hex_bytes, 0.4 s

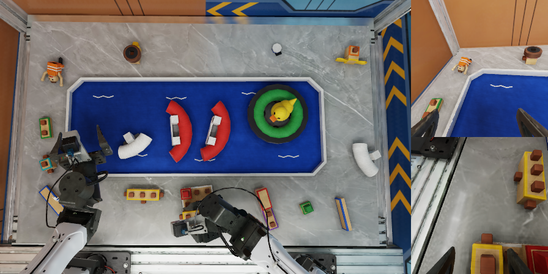R -42 813 -159, -71 70 -11, -15 0 99, 58. L -334 745 81, -28 27 92, 96 17 24, 94. Camera 860, 1 100 10, 100 -1 0

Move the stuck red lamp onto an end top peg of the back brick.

8008007FF800800800623800800800800800800000
